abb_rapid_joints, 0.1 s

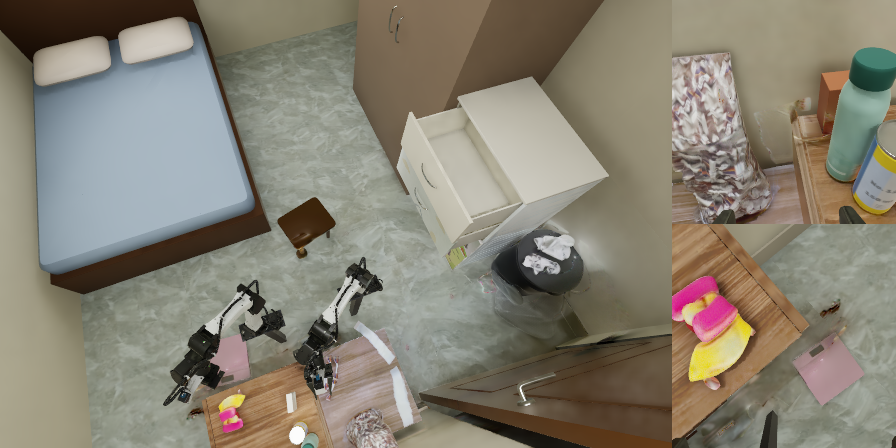R joints -53 74 98 -83 -6 -12, 177 -457 405, 39 -35 -85, -64 -77 2, 94. L joints -55 95 88 -20 -45 -19, 366 -59 410, 94 -11 -32, -12 -99 -1, 48. Camera 319 6 1778, -37 14 -92, 35 94 0
T_ROB_R: MoveAbsJ [-53.1,74.0,98.2,-82.7,-5.6,-11.7], vmax, fine, tool0;
T_ROB_R: g_MoveTo 94.0;
T_ROB_L: MoveAbsJ [-54.8,94.6,88.2,-20.3,-44.7,-18.7], vmax, fine, tool0;
T_ROB_L: g_MoveTo 48.2;

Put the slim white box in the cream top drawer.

T_ROB_L: MoveAbsJ [-62.4,100.0,86.3,-8.4,-51.7,-18.3], vmax, fine, tool0;
T_ROB_L: g_MoveTo 58.1;
